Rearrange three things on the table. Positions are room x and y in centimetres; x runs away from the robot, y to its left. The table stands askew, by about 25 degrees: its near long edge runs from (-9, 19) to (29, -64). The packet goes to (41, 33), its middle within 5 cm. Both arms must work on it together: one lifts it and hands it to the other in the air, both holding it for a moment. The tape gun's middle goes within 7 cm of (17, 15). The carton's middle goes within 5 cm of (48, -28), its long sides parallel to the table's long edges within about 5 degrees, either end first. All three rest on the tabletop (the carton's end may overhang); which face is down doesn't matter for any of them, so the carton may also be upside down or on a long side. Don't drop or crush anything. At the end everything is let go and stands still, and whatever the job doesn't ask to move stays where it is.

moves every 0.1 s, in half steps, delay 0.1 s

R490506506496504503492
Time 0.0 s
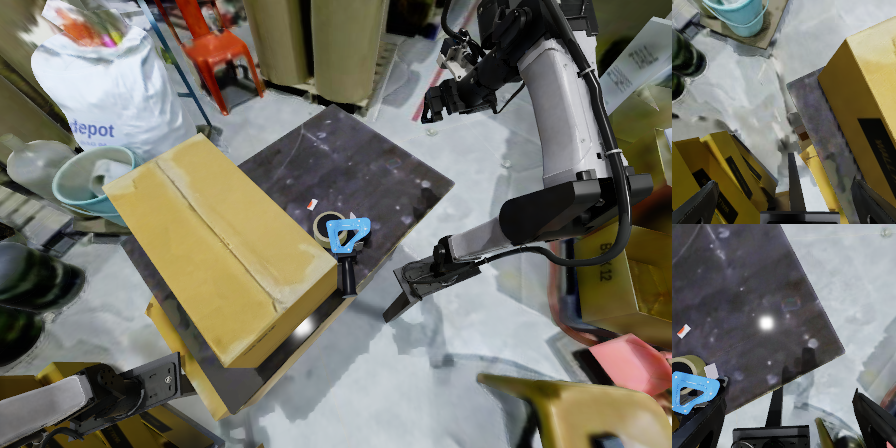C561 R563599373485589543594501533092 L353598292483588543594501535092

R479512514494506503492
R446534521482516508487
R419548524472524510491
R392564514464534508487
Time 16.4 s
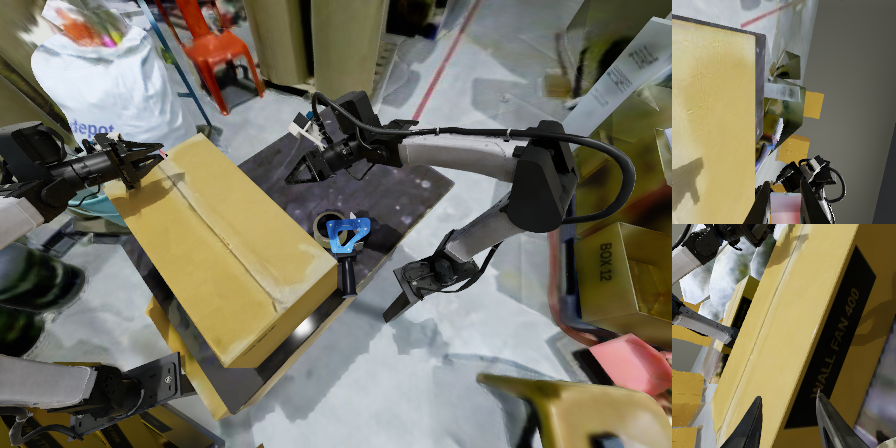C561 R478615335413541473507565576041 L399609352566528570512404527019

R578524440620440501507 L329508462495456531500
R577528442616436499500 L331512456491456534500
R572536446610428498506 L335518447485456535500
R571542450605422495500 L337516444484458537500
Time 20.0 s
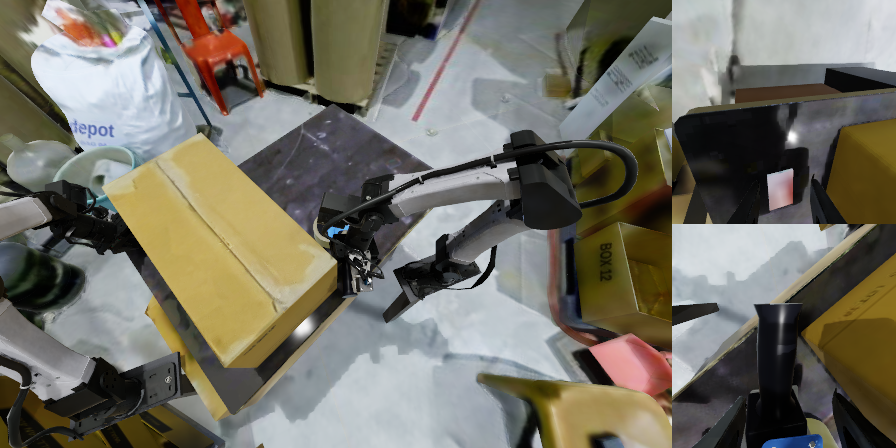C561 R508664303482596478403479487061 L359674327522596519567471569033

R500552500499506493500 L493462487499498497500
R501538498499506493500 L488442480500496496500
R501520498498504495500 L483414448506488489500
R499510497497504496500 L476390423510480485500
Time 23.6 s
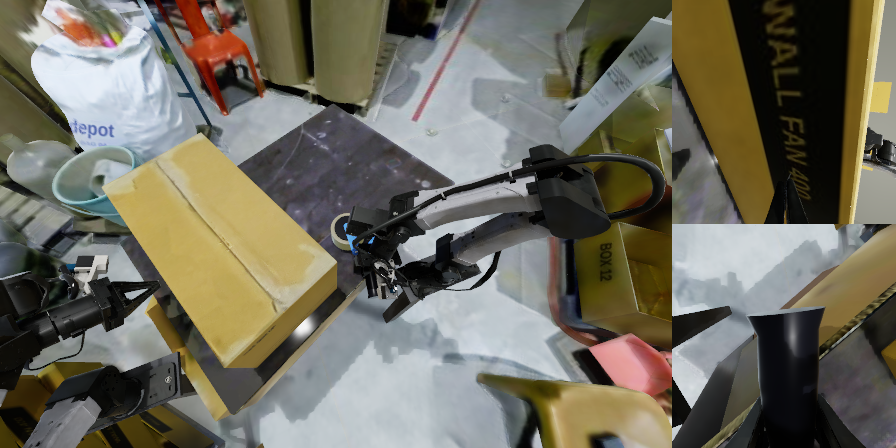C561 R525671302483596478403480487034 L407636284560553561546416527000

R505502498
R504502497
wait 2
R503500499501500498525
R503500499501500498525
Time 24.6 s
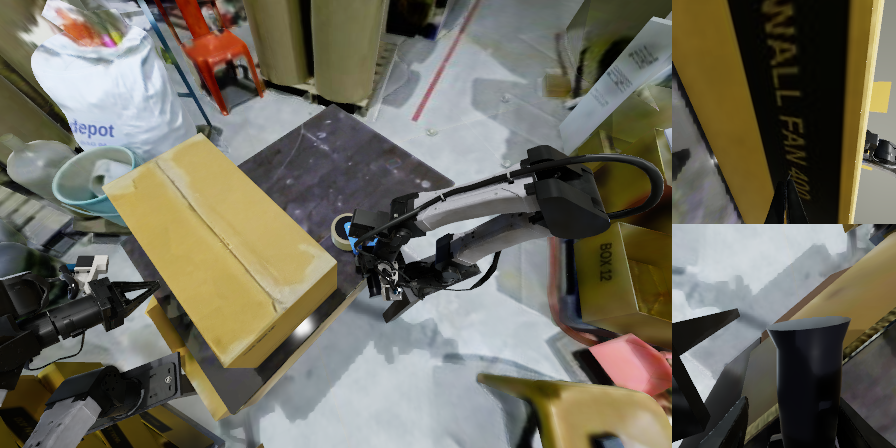C561 R528673301487596477402484487058 L408636284560552561546416527000

R484474505502500505500
R485462503501500507500
R496430482493498508500
R505406462485494510500
R514386428471492516500
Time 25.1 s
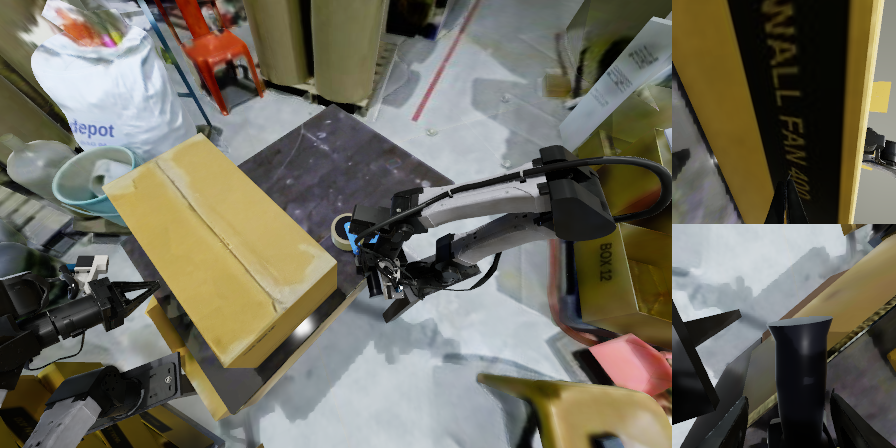C561 R529664299488596474402484486058 L408636284560552561546416527000

R527382401459490517500
R548388383446494512500
R559392375435498506500
R567398380426512490500
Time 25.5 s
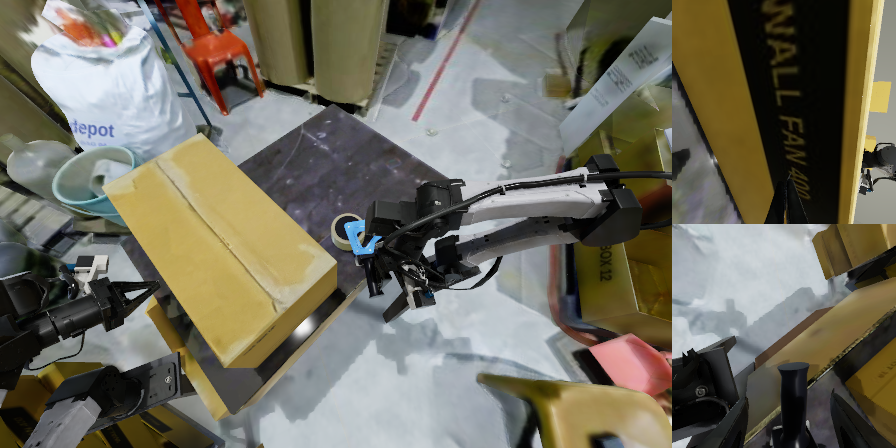C561 R537647283485587453404475485058 L408636284560552561546416527000

R571400386419524474500
R538424421423548461500
R510448453433566448500
R478482490444580436500
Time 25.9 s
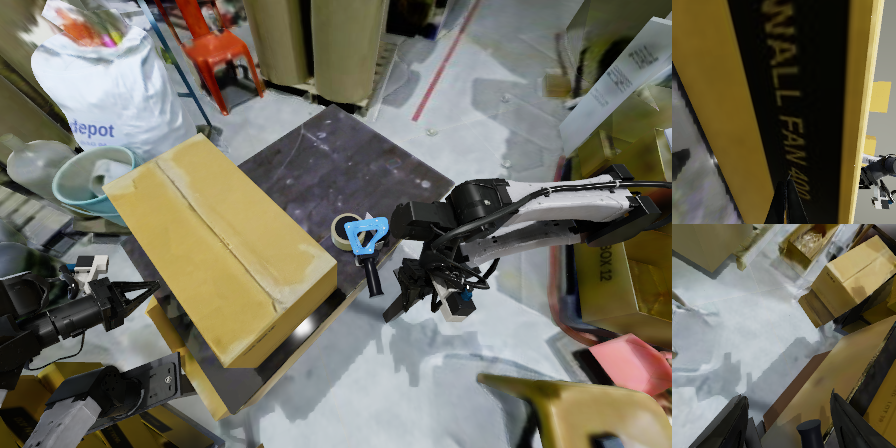C561 R544634270482567428402484510058 L408636284560552561546416527000

R454502514453588436500
R440514536459590437494
R438524548461592438494
R436530563461592438489
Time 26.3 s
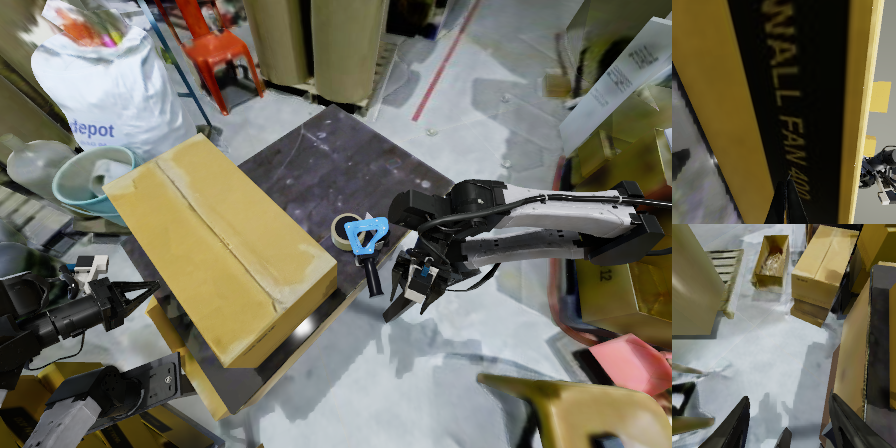C561 R534635276463559428417515554053 L408636284560552561546416527000

R440534570460592440493
R442534578457592445489
R446534582453592447492
R454532584448590449489
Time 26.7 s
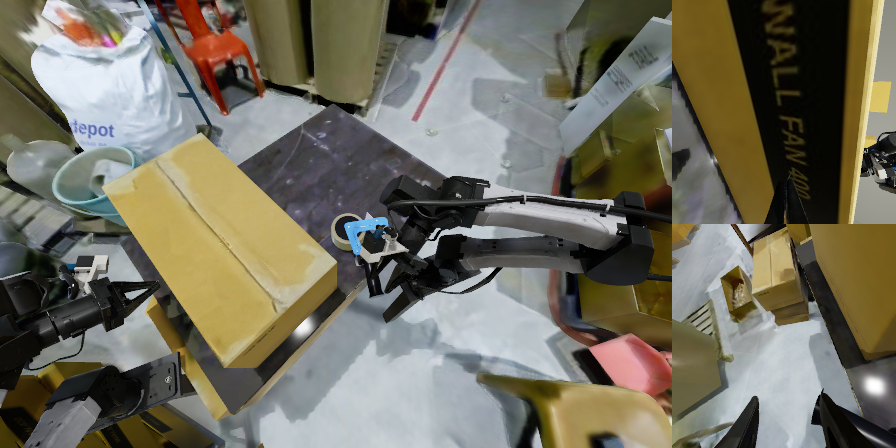C561 R522639290444557440459544580039 L408636284560552561546416527000

R459530585443590451492
R461520577434584458489
R460512569426582460492
R455496546414570465489
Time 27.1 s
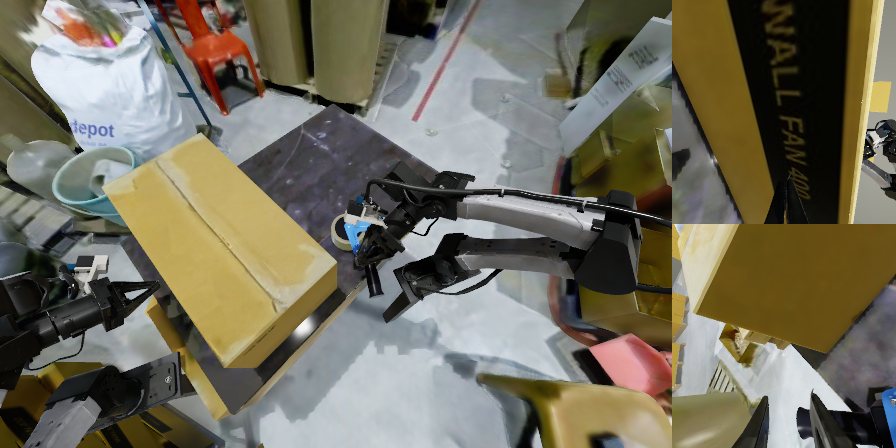C561 R513642305430554453505569572024 L408636284560552561546416527000

R451484528404562468492
R452476497407546470489 L501500503
R453472474412532473492 L503500504
R464480462433518477493 L505500507
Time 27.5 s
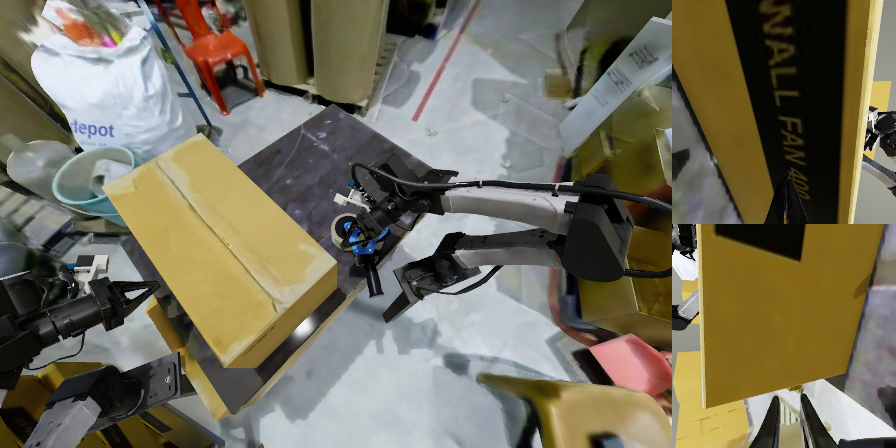C561 R503638309423542452527589536009 L408636284560552561547415526000

R476492460450512480500 L507502508
R488502471467508485495 L504504509
R494508481480506487500 L501508507496496500500
R500512491488506489500 L496508507496496500500
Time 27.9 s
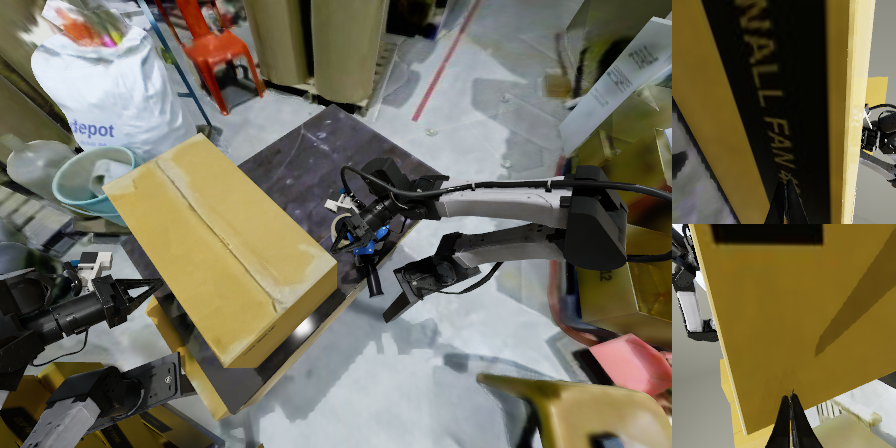C561 R499635304423537447533593516000 L410635285562550560546415524000

R502514496495504493500 L494510503495496502500
R502514501 L494508503495496502500
R502514501 L494508503496496503500
R502514501 L494508503496496503500
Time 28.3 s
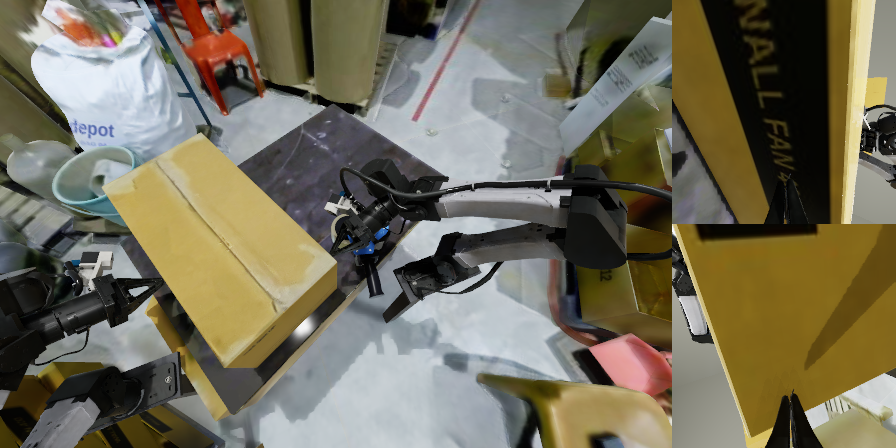C561 R499635303424537446535593513000 L410635286562551560546415525000

R502514501 L495506502
R502510501 L496504503
R500506500
hold
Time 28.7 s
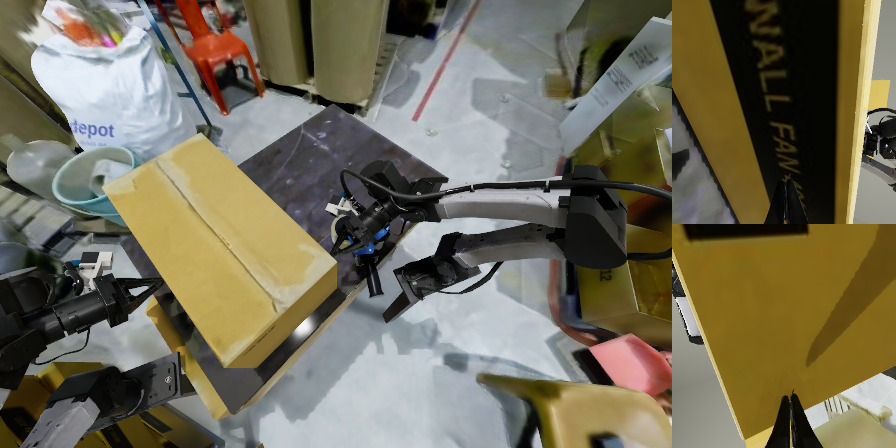C561 R500637303424538447536592513000 L409636286560552560546416527000

hold
hold
hold
hold
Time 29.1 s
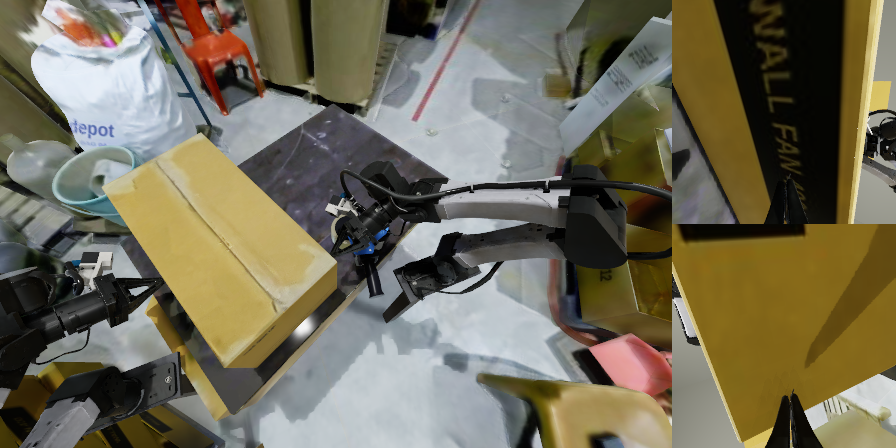C561 R500637303424538448537592514000 L409636286560552560547416527000

R496498495 L506498506
R491498491 L510498510
R488500489 L512502511
R490504490 L509506509
R492506493 L505508507494496499500
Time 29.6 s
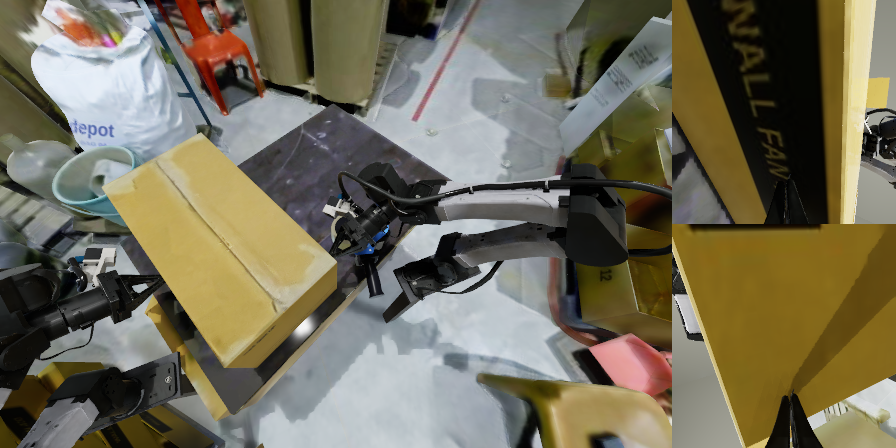C561 R498636301424537447535593515000 L411635288561551560547415524000

R494506494 L501508507496496498500
R496506491 L501508512
R496504486500502496500 L501508514499498497500
R495504479504504493500 L502508522501502494500
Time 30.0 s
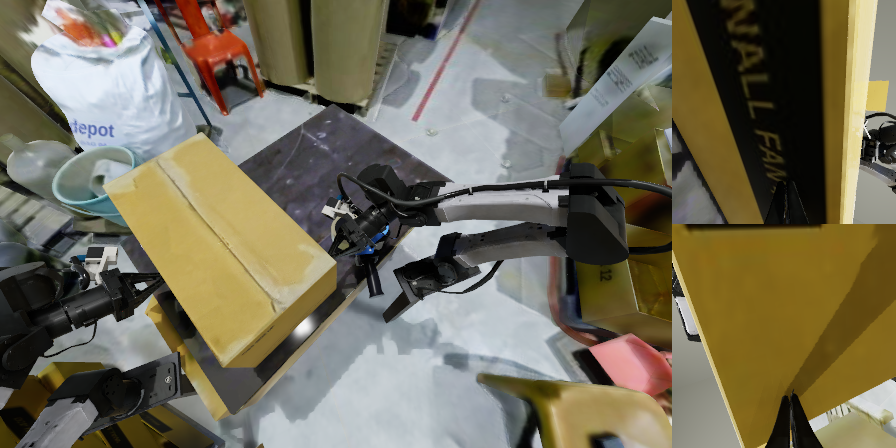C561 R497636301423537448536592514000 L411636289560551562546415525000

R497504471505504491500 L502508526503504490500
R494502460508508489500 L505508537504508484500
R491500454509510487500 L507508545507512479500
R483500448509516487500 L511506556504516475500
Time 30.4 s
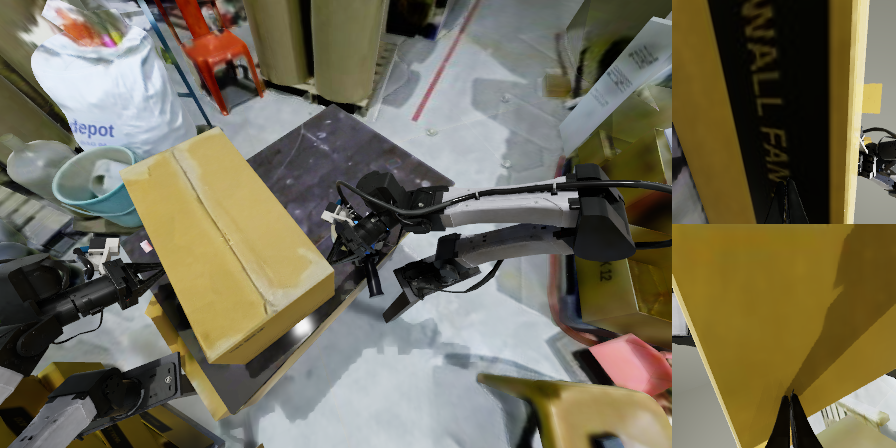C561 R497637295424544452540590518000 L410636298561546565544412520000

R475496450510524490500 L513504560503520474500
R464492458511532497500 L514500562498522478500
R454486468510538503500 L513490568499524481500
R442484477509544509500 L517476578502530483500
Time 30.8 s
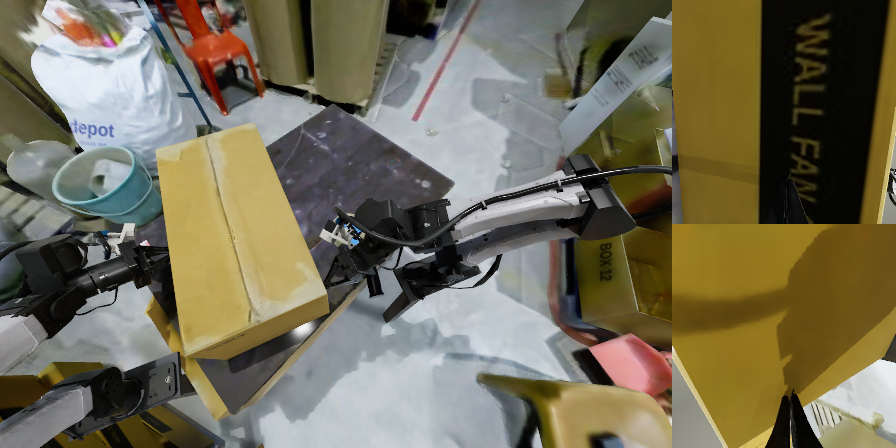C561 R494639283423550460545587521000 L410642309569542559536409522000

R435484485509550512500 L520468581504534484500
R429484493510550515500 L525464584505536487500
R424478502510552519500 L530462582508540489500
R416470509509550525500 L537460584510542490500
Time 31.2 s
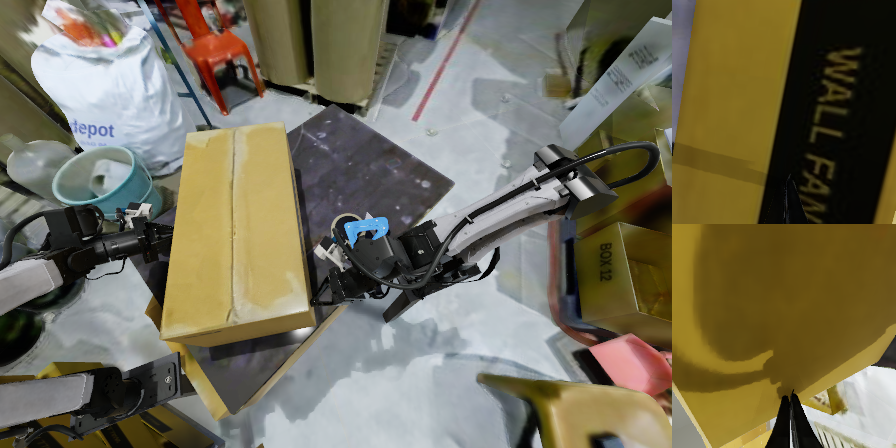C561 R487641277416548476545588519000 L409643324577542548533410527000

R411466513510548528500 L544460583513544489500
R407464520511546526500 L551460582514546487500
R404462525511544522500 L556460581513548484500
R401460531513544518500 L562458579513550484500
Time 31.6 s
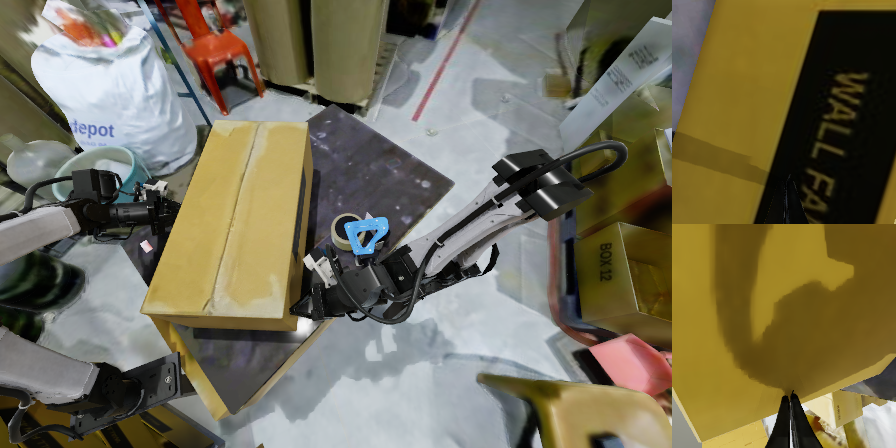C561 R475642274409541491539590517000 L411643339583544533536411529000

R399460536515546515500 L569458578514552483500
R396458546517548511500 L575460579518550480500
R395458555518548510500 L580460580522546480500
R394460565519548508500 L583460577525532479500
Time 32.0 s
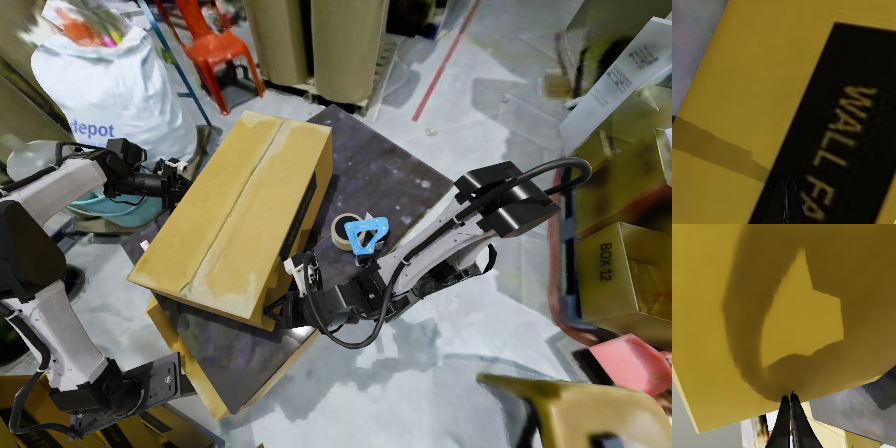C561 R461641274409540508541589519000 L416643353589544513539413529000

R396462575519548508500 L584462575526520478500
R401464585519548506500 L582464563515510476500
R409468592521546502500 L582468554505504473500
R424470591521540502500 L578472537496500473500
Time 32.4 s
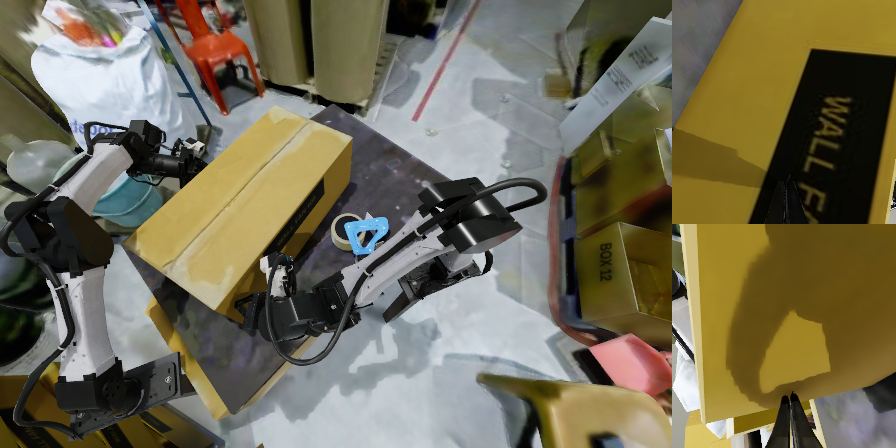C561 R446640280412539526544588518000 L423643368590540516538408512000

R437472587521536502500 L573472521489500474500
R455476575517530502500 L564480499481502476500
R466476568515526501500 L556482485480504478500
R476476562512522504500 L552478476482508483500
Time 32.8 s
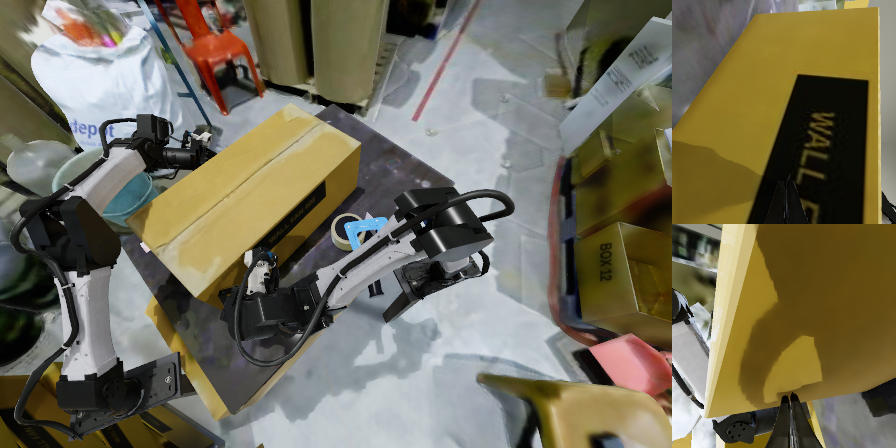C561 R440640284415538535547586520000 L427643376592533523531406513000

R481478560512520504500 L548472469487510486500
R509480541509520505500 L495456459493512487500
R534482525509520505500 L444448449495514488500
R533482527509520505500 L451444455504516488500
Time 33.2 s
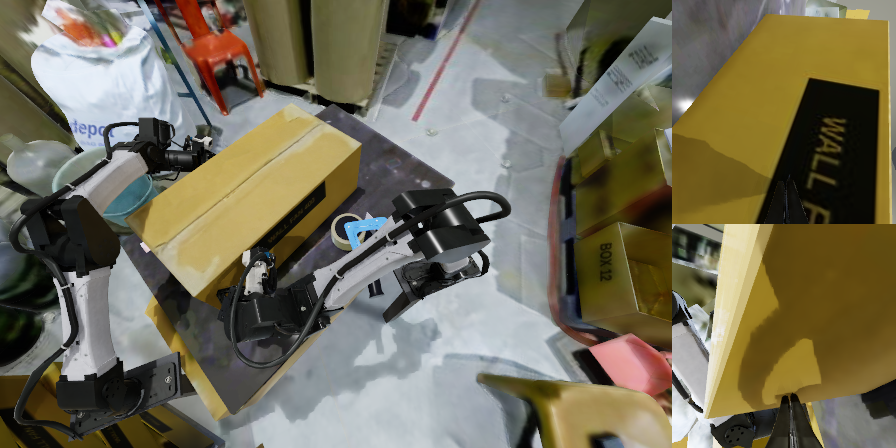C561 R441640284416538538548585521000 L423644371591536519530409530000

R523478529506518506500 L479446489530514487500
R509468521502512508500 L499472502528510490500
R506468515501508507500 L498486499514506492500
R505470512501506507500 L497488496508504493500
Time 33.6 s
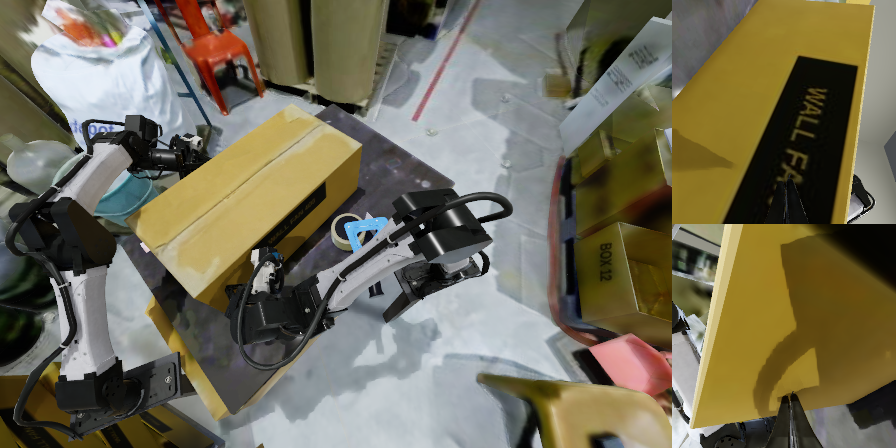C561 R443641287418537543549585521000 L421638370593532517528406520000

R505470512501506507500 L497488496506504494500
R503476511500506504500 L498492499505504496500
R502484508 L497494501
R499492506 L497494505
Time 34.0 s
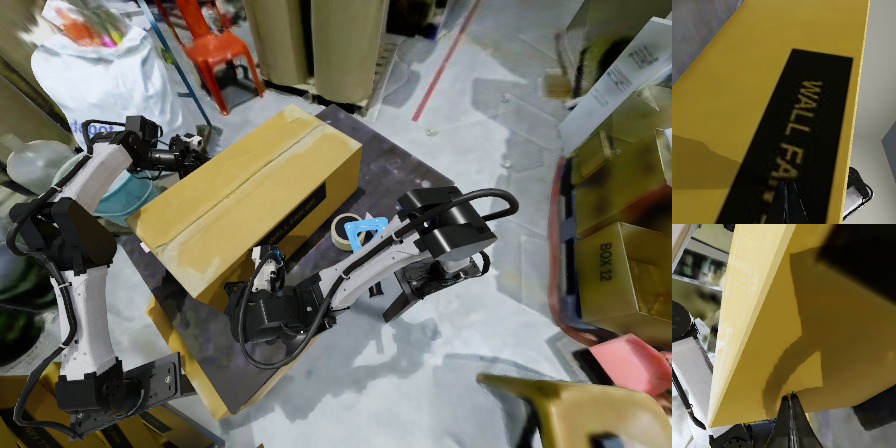C561 R444638288418535545548586520000 L421637369594529516526405517000

R498494504 L499500502
R499496502
R497496501
R496496498
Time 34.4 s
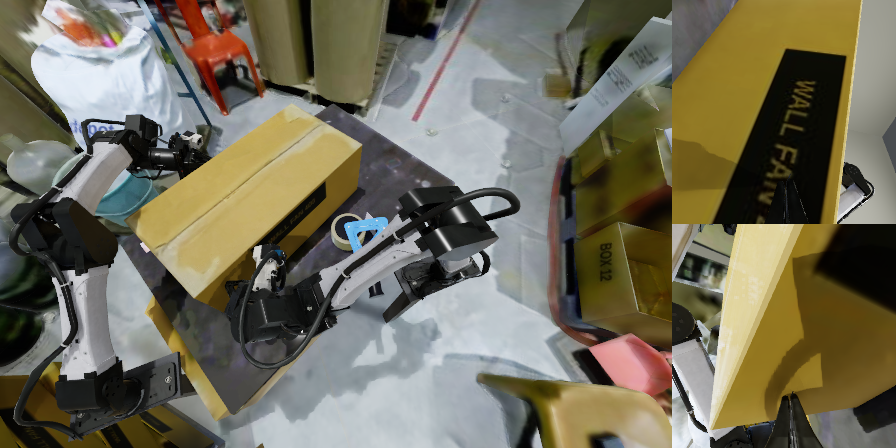C561 R444638288418535545548586519000 L421637369595528516526405516000

R496496498
R496496498
R495494497
R496494495
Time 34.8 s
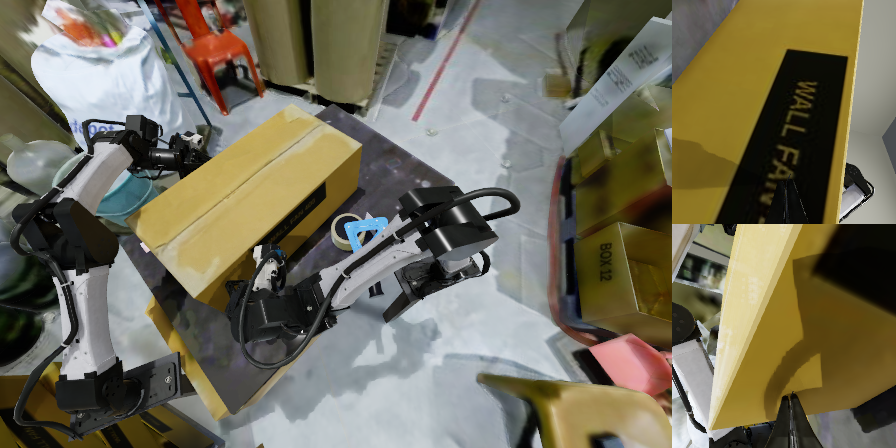C561 R444638288418536546548585519000 L421637369595528515526405516000

R496496495
R496496498
R496498498
R501498494499498502514 L494502499496498500500
R505498491499498502510 L488504498494498499500
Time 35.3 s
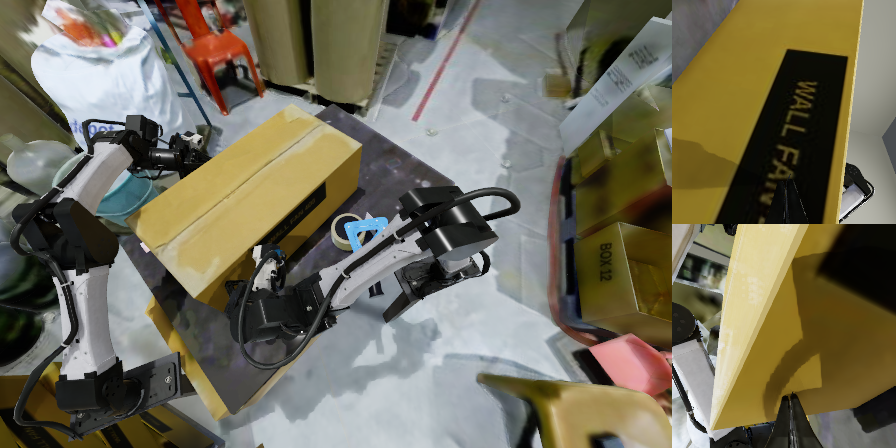C561 R444638288418536546548585520003 L421637369595528515526405517000

R518500487501498498515 L467500494491496500500
R531502485500498496507 L449494488491494500500
R559512491505494482514 L413468480504488502500
R582528499510492469510 L388442471516484504500
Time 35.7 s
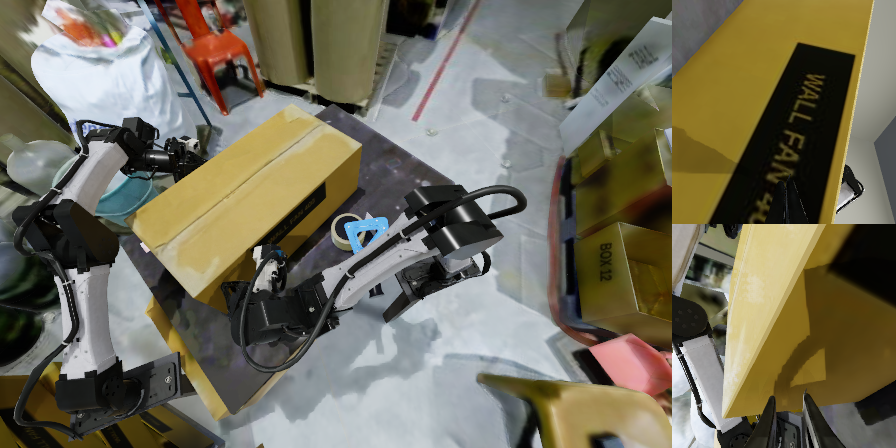C561 R447635286418537544549585520023 L416637366594529515525407526000

R608546522511488454515 L373412449529482509514
R619554533510484444510 L374374430542482514508
R627558539504480438515 L387362407556484523514
R625558538498478437510 L399374388561486531508
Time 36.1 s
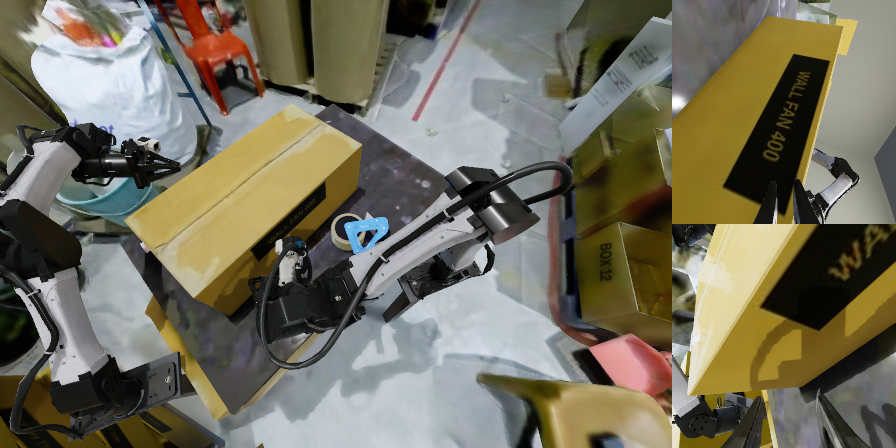C561 R466638291428555543569567529042 L394625358591530530525405519012

R627560542492480434514 L414416365559488539518
R628562540486482433510 L422450353559488546513
R630560537482486436511 L446498343561496556519
R631558535479488438506 L465528338561502565514
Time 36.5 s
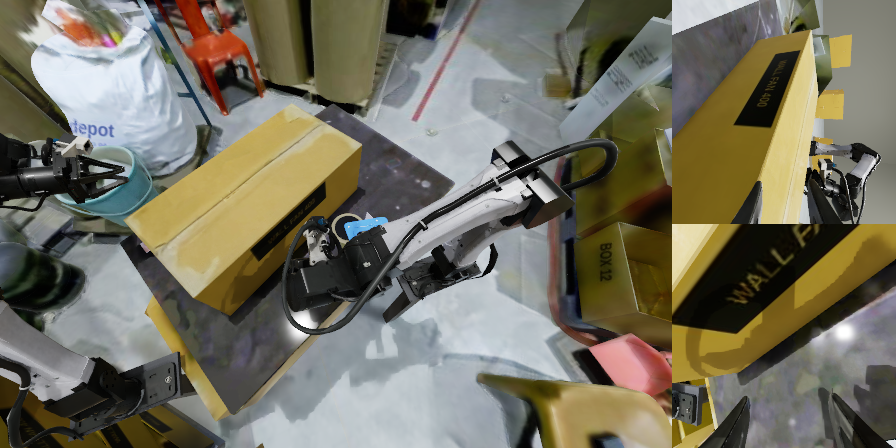C561 R487641300449578537585542531059 L380615335581535547541409496037

R635554532478494440500 L496560343565512574519
R638550531475498441500 L515580351569520583513
R633548524477502446500 L537588368570528588519
R626546518478502449500 L547592380572532589514
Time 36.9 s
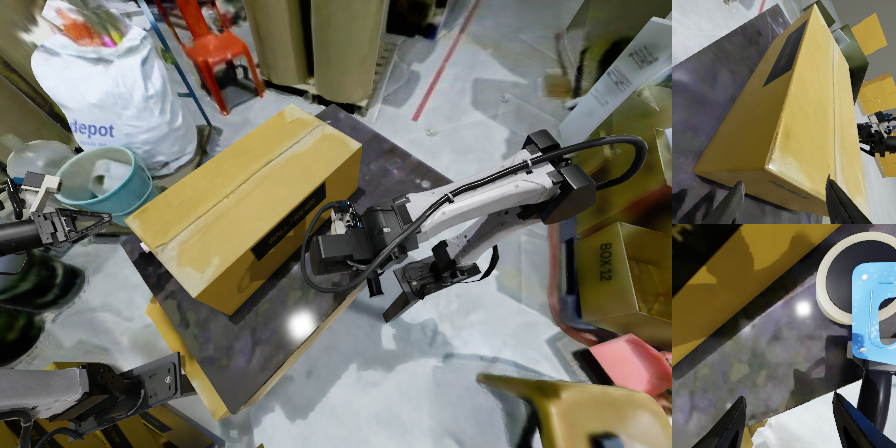C561 R508644307474592529595519525061 L381625311569545556569436466062

R607550508480502457500 L554590409568532585519
R591552504482502463500 L556590430562530579513
R564552499486500472500 L553570465544522558516
R548550496489498478500 L553554486526514539511
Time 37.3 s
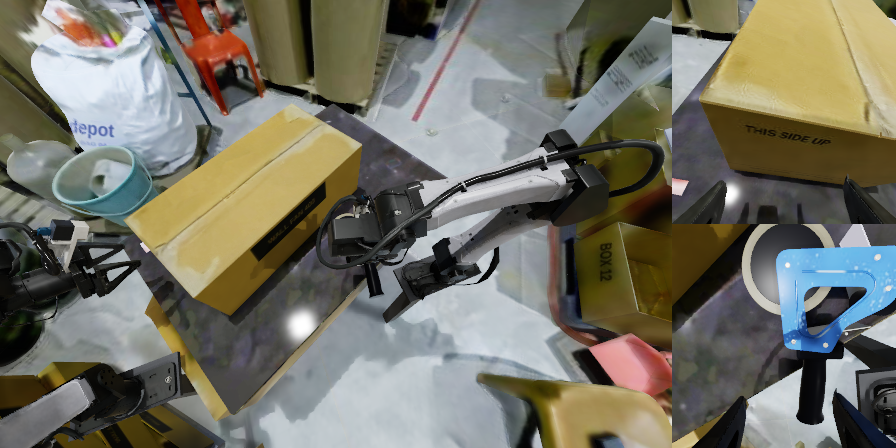C561 R520648310488597522598507521061 L390637301558549565578488439086

R535542494493498483500 L537536499509506521505
R530534496495498484500 L524528497496498507500
R524528497496498486500 L509520496493494501500
R523526499498498487500 L507518492494494499500
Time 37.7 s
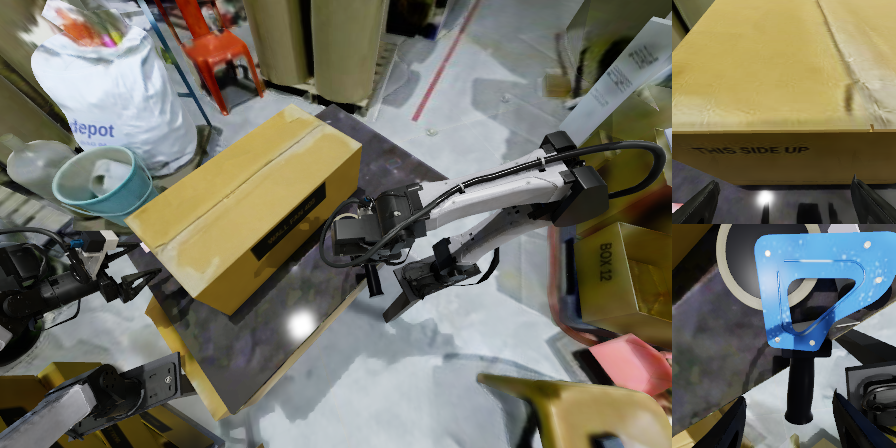C561 R522649309491598520598505521061 L394639302557550565576499435091

R523526499498498487500 L505516491496494500500
R523526499498498487500 L506514489
R519522499497498489500 L506512489
R512514499498498492500 L506512489
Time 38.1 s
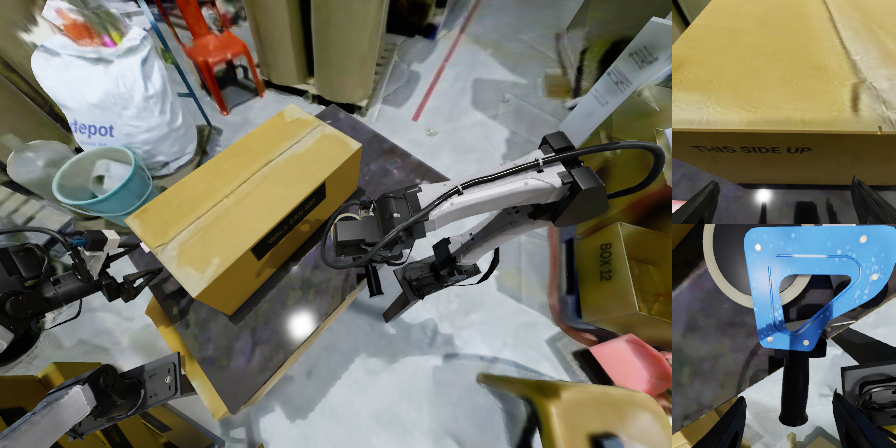C561 R525652309494598519598502521061 L394640302556551565577499436091

R505508498 L504510493
R503506499 L502506496
R502504501
hold
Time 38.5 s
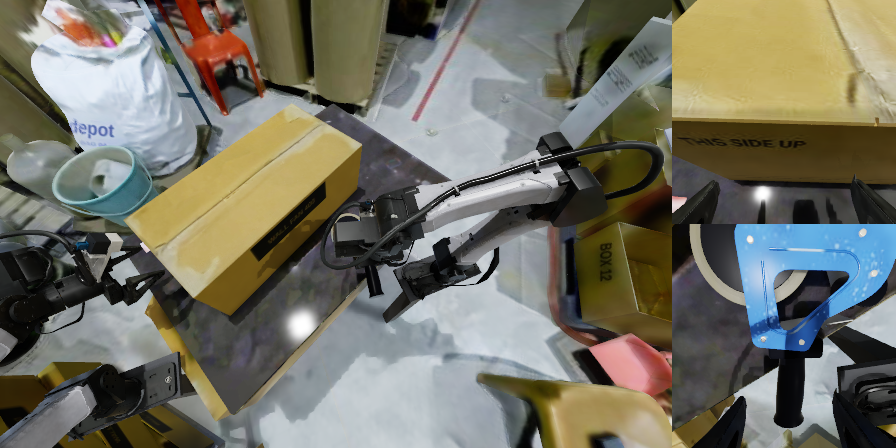C561 R525653309496598518598500522061 L394641301555552565577498437091

hold
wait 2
R502522505
R503546511
R506560510 L503500504
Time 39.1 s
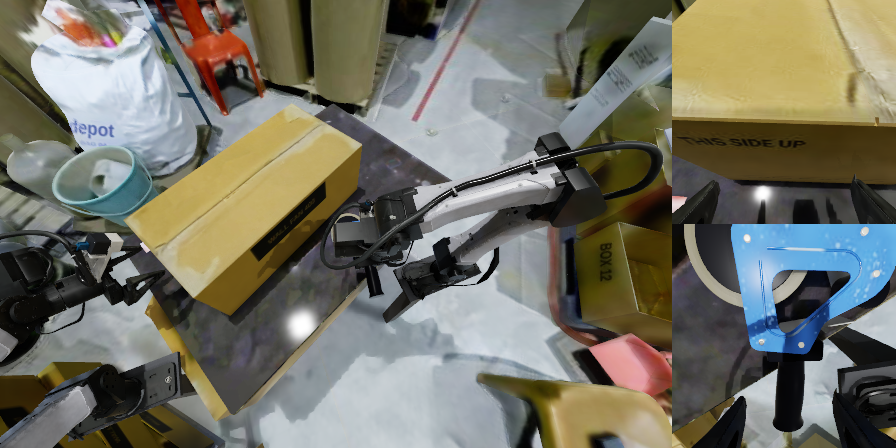C561 R525656310496598518598500521061 L394641301555552566577498437091

R507562508 L505500507
R504562505 L508502511
R504562502 L511504513
R504548500 L509506512
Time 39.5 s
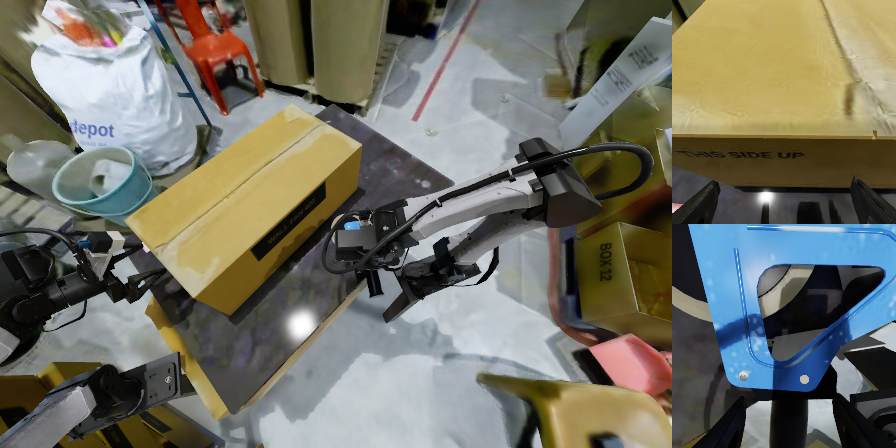C561 R526667311496598518598500522061 L396640303555550566576501435091

R503532499 L505510507493498496500
R500514500 L502510505493496496500
R497506501 L501508503495498497500
R497502501501500503460 L504508505
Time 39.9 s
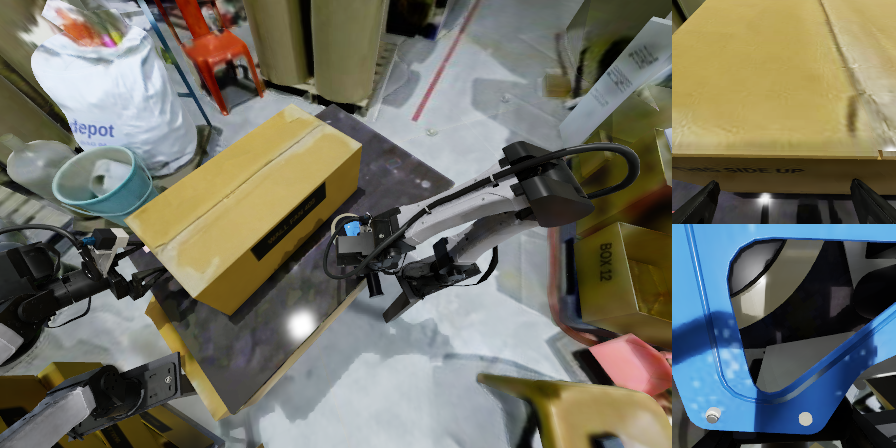C561 R527671311497598519598499522061 L397640304555551566577499436091

R496500500501500503460 L510508507
R497500501501500503460 L521508516
R497500501501500503460 L529508522
R497500501501500503460 L541508538493500496500
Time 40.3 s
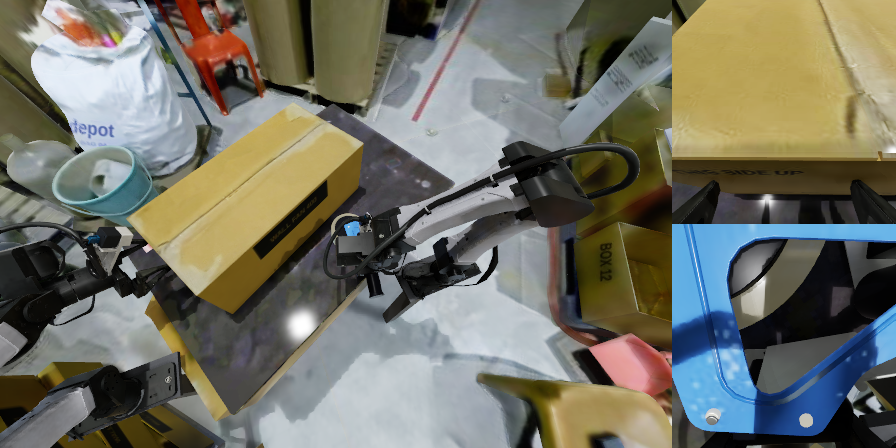C561 R527671311497598519598499522054 L400640306555550566576502435091

L549508552491500495500
R498492499 L561508567491500495500
R498484499 L569500578493500496500
R499466493 L573490587
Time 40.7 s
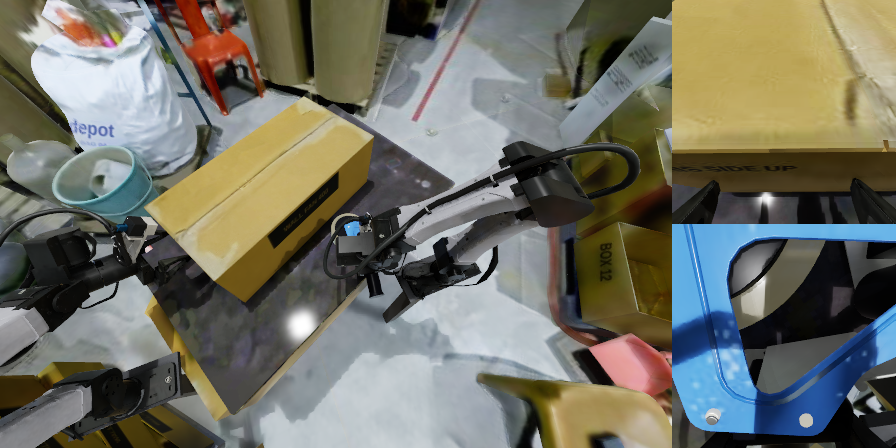C561 R527671311497598519598499522054 L409644315557552564575500433091

R499448486 L574484590497500496500
R494438481501502507490 L578480592
R474430477503502515490 L579478593502500496500
R468430476503504520490 L581476594
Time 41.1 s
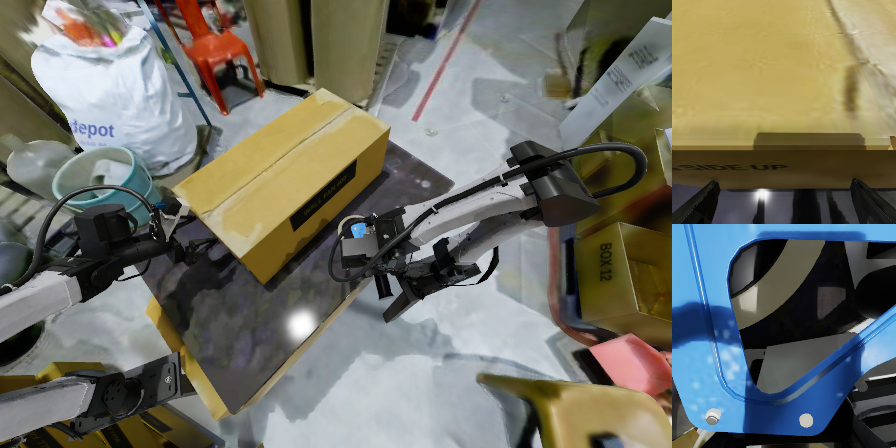C561 R532667308503599517597493523054 L422645327558554561573498432091

R473434474504504518490 L583476595505500498500
R479442475505506516490 L585474596
R481446472503506515490 L587474595506500497500
R476454482502508517490 L586474590506500497500
